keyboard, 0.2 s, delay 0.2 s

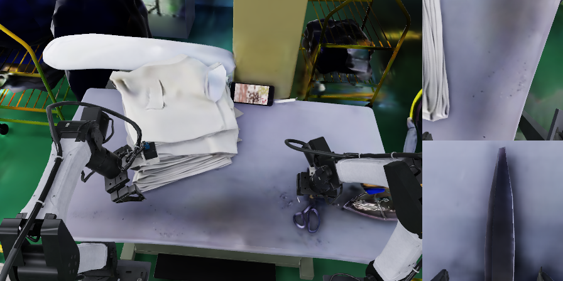R 295 930 586, 0 94 34, 100 2 -6, 65. L -195 757 505, 49 86 12, 25 -1 -97, 91. Camera 948, -1 76 65, 100 1 0

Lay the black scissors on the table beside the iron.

R> a3 r34 s3 i2 z9
